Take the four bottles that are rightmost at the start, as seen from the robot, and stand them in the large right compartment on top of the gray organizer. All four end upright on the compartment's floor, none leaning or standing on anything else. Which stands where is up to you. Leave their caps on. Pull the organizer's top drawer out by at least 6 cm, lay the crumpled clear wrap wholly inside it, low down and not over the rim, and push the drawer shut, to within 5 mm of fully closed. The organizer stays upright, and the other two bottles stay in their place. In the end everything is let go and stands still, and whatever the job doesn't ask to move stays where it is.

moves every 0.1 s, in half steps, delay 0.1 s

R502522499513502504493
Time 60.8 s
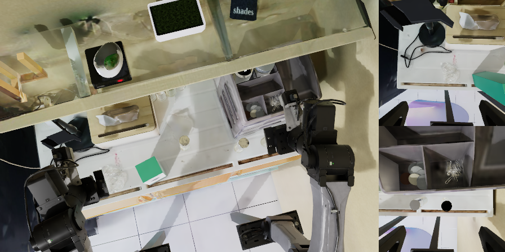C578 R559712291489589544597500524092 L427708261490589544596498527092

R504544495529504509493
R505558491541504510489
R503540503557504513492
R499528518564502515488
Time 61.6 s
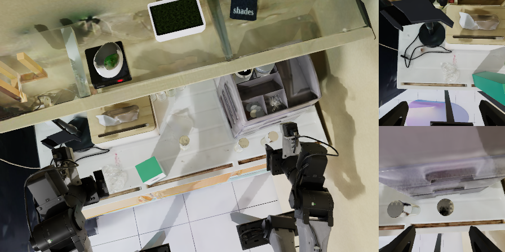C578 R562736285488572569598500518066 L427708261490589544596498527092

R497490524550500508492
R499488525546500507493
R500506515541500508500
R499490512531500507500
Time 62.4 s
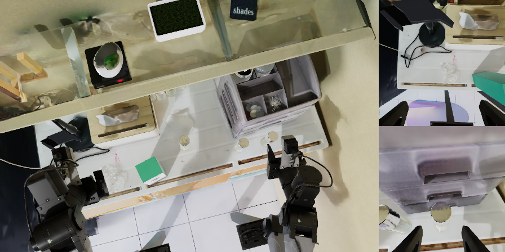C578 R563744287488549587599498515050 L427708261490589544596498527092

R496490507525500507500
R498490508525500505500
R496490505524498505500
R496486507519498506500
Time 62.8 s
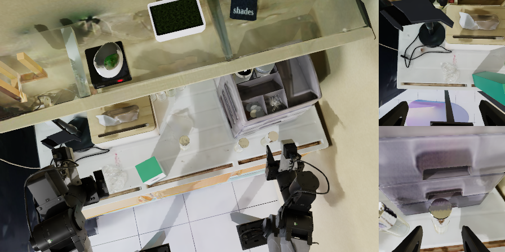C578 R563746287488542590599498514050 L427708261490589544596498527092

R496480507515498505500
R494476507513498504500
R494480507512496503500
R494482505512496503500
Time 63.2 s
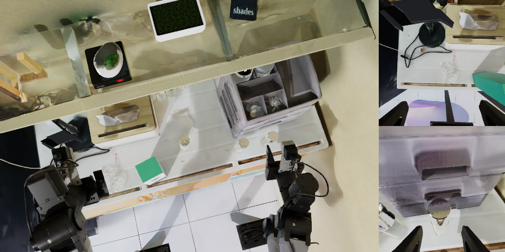C578 R563746287489539591599498513050 L427708261490589544596498527092

R494482505510496503500
R495486503508498502500
R497490503505498504500
R498496501
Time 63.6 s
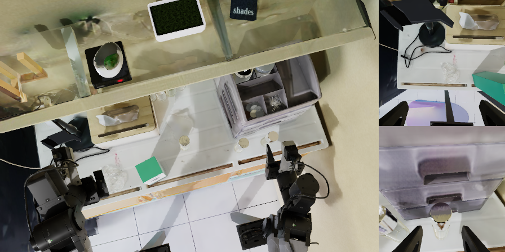C578 R563744288487536592599499514050 L427708261490589544596498527092

hold
hold
hold
hold
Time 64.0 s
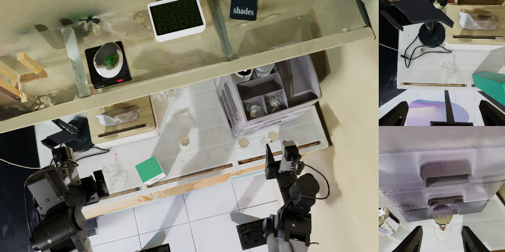C578 R562744288486535593599500515050 L427708261490589544596498527092

hold
R502514513499504498500
R501524525
R503530532499506498500
R504524530499506496500
R506510529506508495500
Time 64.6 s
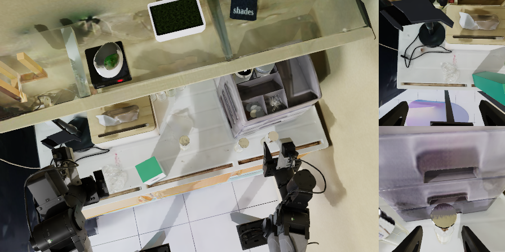C578 R561749291485537592599501516050 L427708261490589544596498527092

R507500525507508496500
R506500521506506495500
R505500518505504497500
R501504517
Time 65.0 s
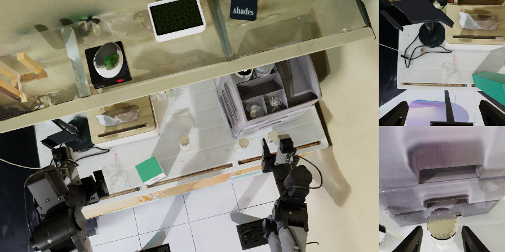C578 R561751294487536592599500514050 L427708261490589544596498527092

R497508516502500499500
R496508513
R499500510
R500498508
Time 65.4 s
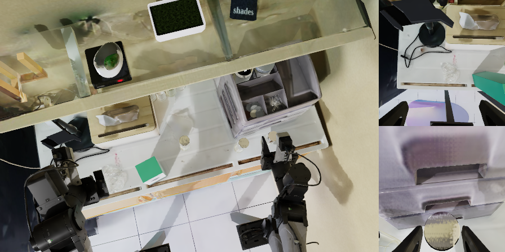C578 R561752296486536592599500515050 L427708261490589544596498527092

R501498504
hold
R501504502
R501504502
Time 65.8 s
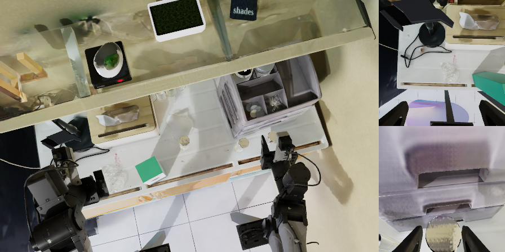C578 R561752296486534593599500515050 L427708261490589544596498527092

R504504501
R504502501
hold
hold
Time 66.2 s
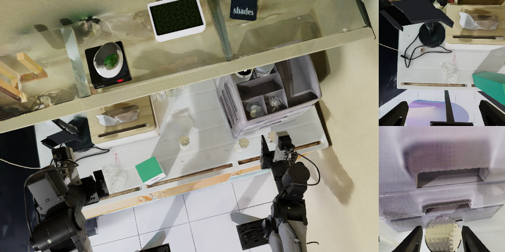C578 R561752296487535593599499515050 L427708261490589544596498527092

hold
hold
hold
R498500499500500500470
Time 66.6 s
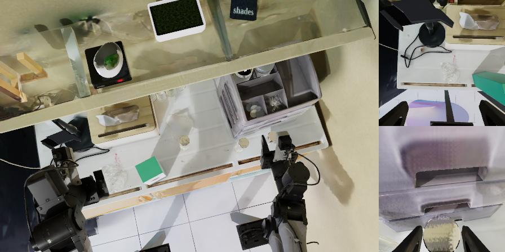C578 R561752296487535593599499514050 L427708261490589544596498527092

R498500499500500500470
R498500499500500500484
R500500500500500500489
R500500500500500500489
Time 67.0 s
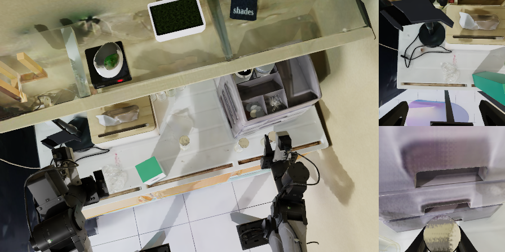C578 R561752296487535593599499514031 L427708261490589544596498527092

R500500500500500500489
R499454496504496501490
R500408492508494500490
R515380492506496500490
R526358497509498498490
R539366501504498499490
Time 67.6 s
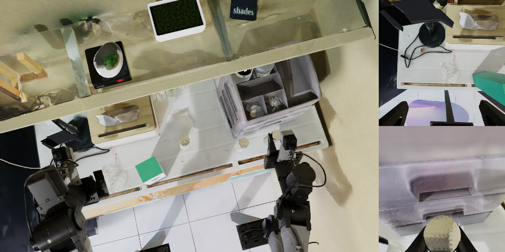C578 R563741296488532594599499513031 L427708261490589544596498527092

R544380500502496499490
R545380503502496499490
R541380504502494499490
R537380503504494499490
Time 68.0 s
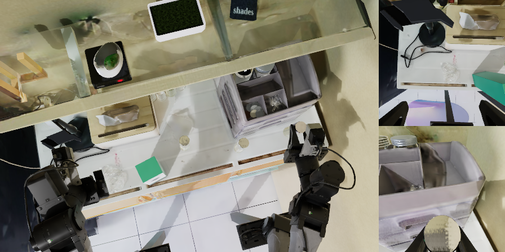C578 R574720298494528596600500506031 L427708261490589544596498527092

R539380503505494497490
R540386506502496499490
R542384506502496499490
R536388504502494499490
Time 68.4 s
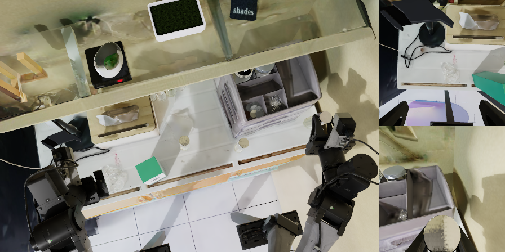C578 R584703300497527596600501503031 L427708261490589544596498527092

R531396501502494499490
R509432497501490498490
R494464492501490498490
R484488489499490498490
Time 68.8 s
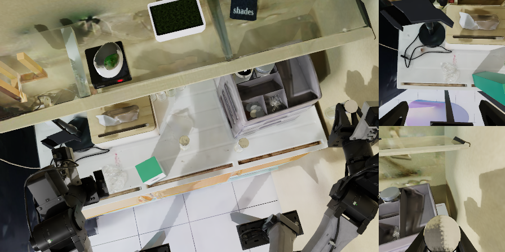C578 R591688302499525597600501501031 L427708261490589544596498527092

R486490490499492498490
R490486491501492496490
R490484493502494494490
R492482493504494495490
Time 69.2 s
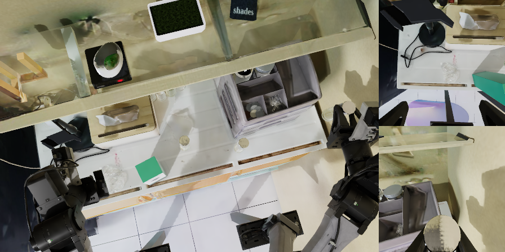C578 R590689302497527596600502503031 L427708261490589544596498527092

R495484496503496497490
R497490497
R499496498
hold
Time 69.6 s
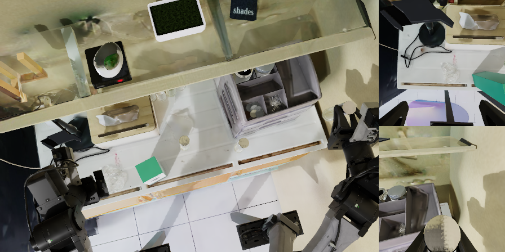C578 R589687301495525597600500505031 L427708261490589544596498527092

hold
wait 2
R496498528499504498490
R490498553497506497490
R484502576494506498490
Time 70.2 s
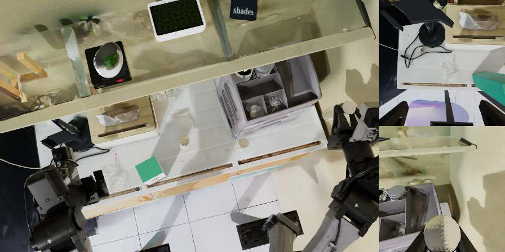C578 R588687302494526596600500506031 L427708261490589544596498527092

R488506584492510498490
R496506582494514498490
R498504579496516499490
R500522569502516501490
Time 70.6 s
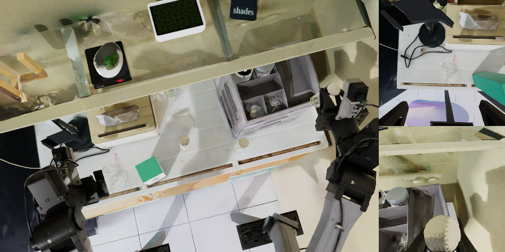C578 R582691314491534594600499509031 L427708261490589544596498527092

R503536559504514501490
R508538544506514502490
R505546545505512504490
R501544546507510504490
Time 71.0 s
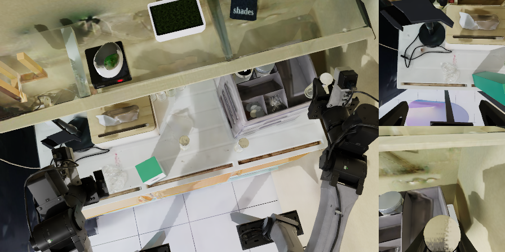C578 R580695321494534594600499507031 L427708261490589544596498527092

R500536544510508503490
R501530540508508502490
R502524534506508502490
R501522532506508502490
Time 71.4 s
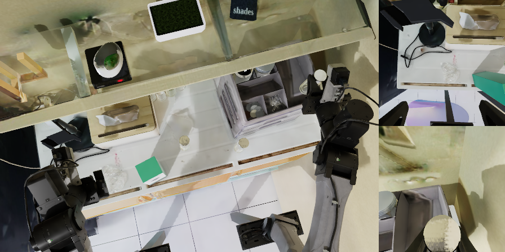C578 R579700326494533594600499506031 L427708261490589544596498527092

R500524527503508503490
R501528525501506502490
R501528523501506504490
R499526525497504503490
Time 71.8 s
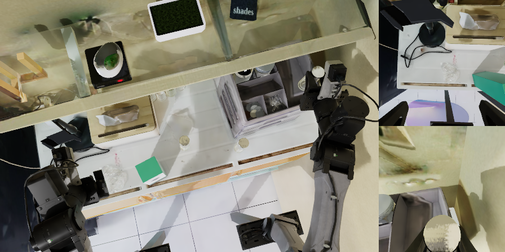C578 R579701328495532595600498506031 L427708261490589544596498527092

R495526524495502503490
R496520520
R498510514
R499504510
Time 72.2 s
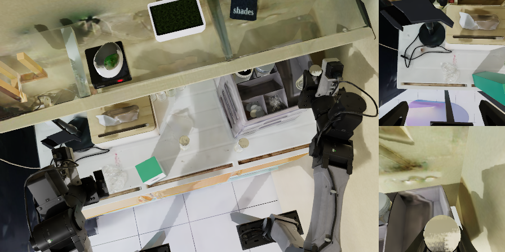C578 R578704330494534594600499507031 L427708261490589544596498527092

R499504510
R499504510
R499504510
R501504511
R502504509
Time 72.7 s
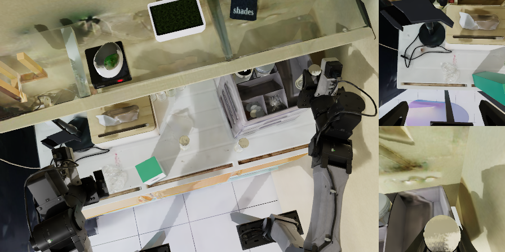C578 R578704331494534594600499507031 L427708261490589544596498527092

R503504505
R501504502
R502504501
R500504500
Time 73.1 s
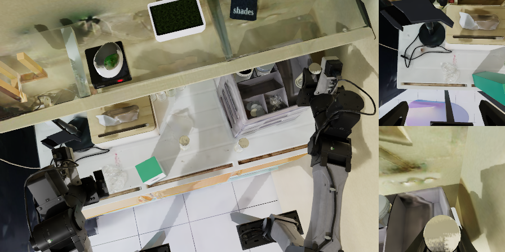C578 R578704331495533594600499505031 L427708261490589544596498527092

hold
R500504500
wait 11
R500504500498500499517
R501502498498500499517
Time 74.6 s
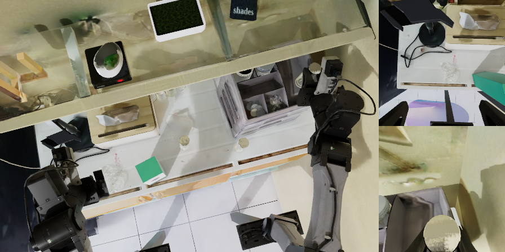C578 R578704332495533594600500505033 L427708261490589544596498527092

R501502498498500499512
R499496496
R499494496
R499494496
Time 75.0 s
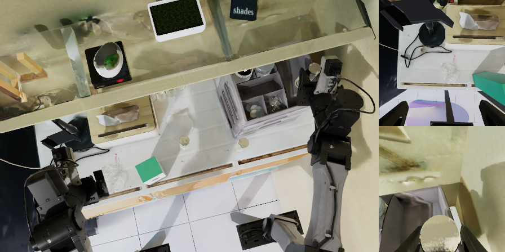C578 R578705332495534594600500505046 L427708261490589544596498527092

R497490468500498500500
R495484438500494500500
R483492416502488501500
R468506403502480501500
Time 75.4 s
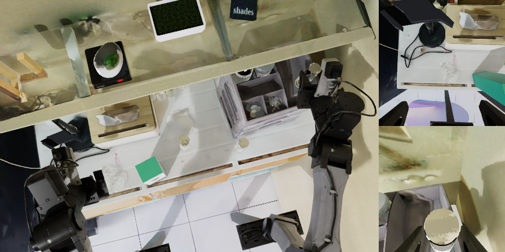C578 R578703328495534594600500505046 L427708261490589544596498527092

R461530420498478501500
R455546426493474502500
R453552428494472500500
R454550424494472500500
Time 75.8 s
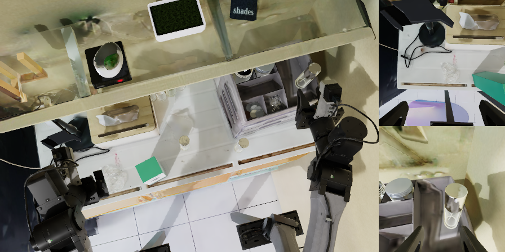C578 R574704316488532594599501513046 L427708261490589544596498527092

R450546423496472499500
R448548422498472499500
R449554426496474501500
R448566437496480501500
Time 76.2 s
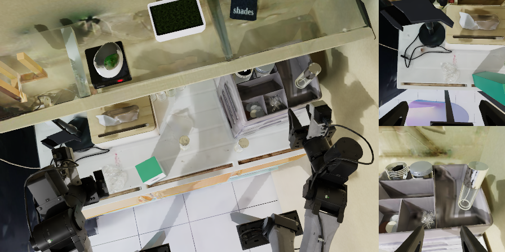C578 R568708304479532592597500522046 L427708261490589544596498527092

R443572446498486499500
R453568461498490499500
R453564467500494500500
R462562474
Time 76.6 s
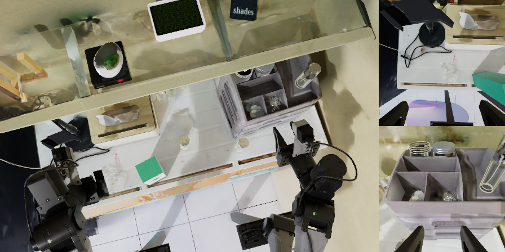C578 R559717296472534590595500530046 L427708261490589544596498527092

R467556478
R472556481504506501500
R474558484504508501500
R473560486501506502500
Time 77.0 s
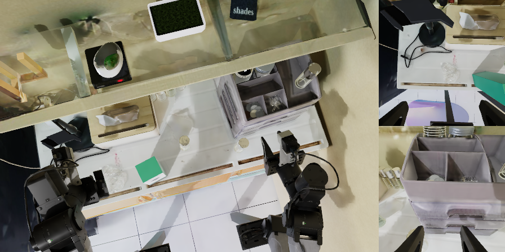C578 R552726291470534589595499532046 L427708261490589544596498527092

R475560486501508502500
R483550489504512501500
R481550488504510501500
R492540493503512503500
